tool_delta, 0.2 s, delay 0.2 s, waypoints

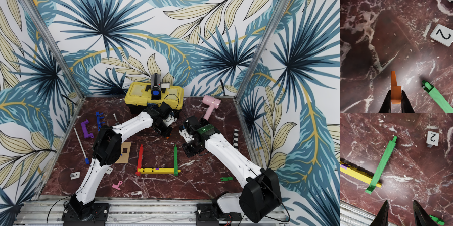R 111 750 353, -12 98 18, 88 2 47, 32. L 0 841 500, 34 94 10, 73 -20 -65, 13. Camera 898, 1 79 62, 100 -2 0

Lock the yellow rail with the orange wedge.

R510487488489515457499 L483526456478488463487
